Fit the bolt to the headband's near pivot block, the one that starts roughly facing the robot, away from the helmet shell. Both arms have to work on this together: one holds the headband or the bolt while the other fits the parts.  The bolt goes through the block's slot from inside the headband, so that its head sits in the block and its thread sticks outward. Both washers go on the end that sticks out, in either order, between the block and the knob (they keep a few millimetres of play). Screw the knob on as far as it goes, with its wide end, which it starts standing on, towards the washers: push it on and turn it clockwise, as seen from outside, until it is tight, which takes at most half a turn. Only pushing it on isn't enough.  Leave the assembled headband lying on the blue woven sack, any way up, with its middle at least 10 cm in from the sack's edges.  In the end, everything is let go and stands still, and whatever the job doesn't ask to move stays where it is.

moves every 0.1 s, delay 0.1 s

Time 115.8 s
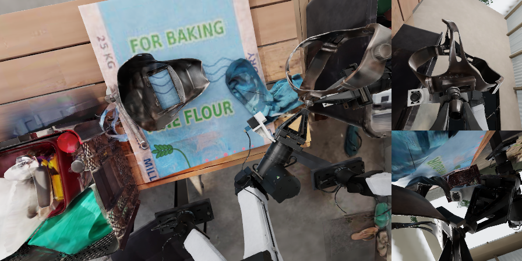C602 R591613248411530466523464409009 L587613242543493590462408512019

R493506494498497499491 L501504498492499507490
R494503493498497499491 L502505498491499509490
R495501493499497499491 L501507500491498509490
R496498493500497500491 L501508501491498509490
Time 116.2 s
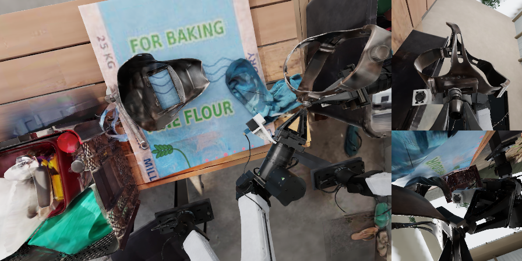C602 R590613247411530465524464410009 L586613241542503591468407518019

R496495493 L501509501491499509490
R496495493 L501509501493499507490
R496495493 L501510501495499506490
R496497494 L500505502498499502490
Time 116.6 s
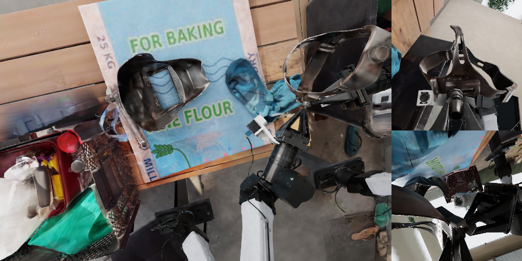C602 R590613247412531464525465409009 L586613242540511591473407524019

R497498495 L499499504501499499490
R497498495 L499498503
R497497495 L500498502
R498498496 L501498502
R498498495 L501498502
R497497495 L501498502
R497498495 L501499502
R498498495 L501498502
R497497495 L501498502
R497498495 L501499502
R497498495 L501498502
R497497495 L501498502
R497497495 L501498502
R497497495 L501498502
R497498495 L501499502
R497498495 L501498502
R498498496 L501498502
R498498495 L501498502
R498498495 L501498502
R498498495 L501498501
